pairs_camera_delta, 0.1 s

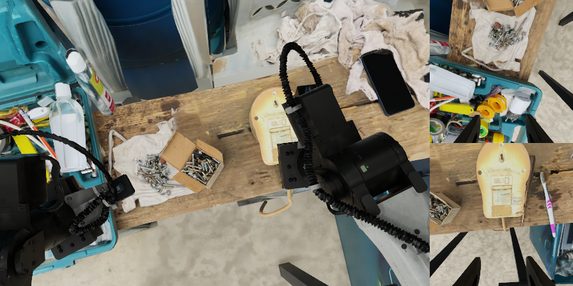R 143 29 647, -4 0 100, 99 -12 4, 50. L -209 102 635, 11 -6 99, 46 89 0, 50. Camera 818, 0 -19 -98

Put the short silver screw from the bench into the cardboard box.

done
